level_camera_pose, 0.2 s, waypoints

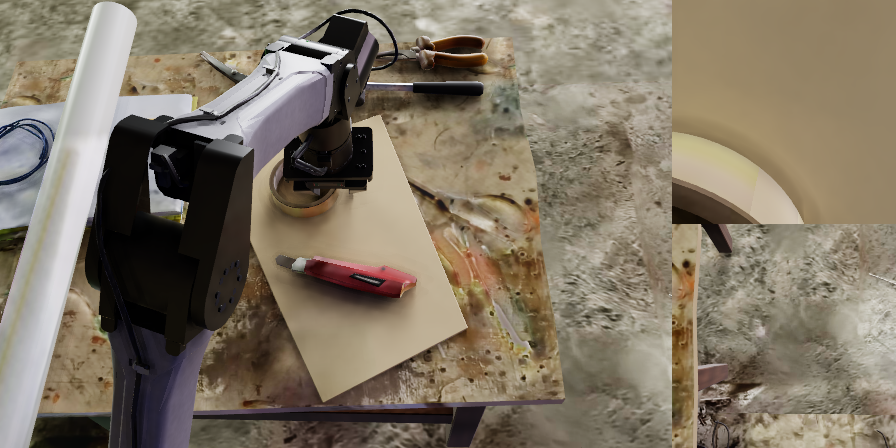R 297 406 283, 3 88 48, 100 -1 -3, 92. L -58 701 477, -1 99 16, 100 1 -3, 40. Camera 720, -7 86 51, 100 8 0
R574602321503588548600499497092 L485675369499599516600501497040

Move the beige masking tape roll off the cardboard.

R574602321503588548600499497088 L485676369499599515600502497000
